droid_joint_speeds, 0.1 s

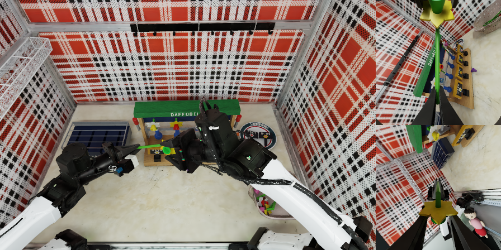R joints 47 69 78 -40 -18 102, 207 -9 359, 33 81 -49, -54 -27 -80, 40. L joints -25 50 34 6 26 60, 264 98 289, 62 -77 -16, -53 -25 -81, 7. Camera -130 -72 877, 64 1 -77, 0 -100 -1

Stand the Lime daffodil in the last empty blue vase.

[0.00, 0.00, 0.00, 0.00, 0.00, 0.00, 0.62, 0.00, 0.00, 0.00, 0.00, 0.00, 0.00, 1.00]
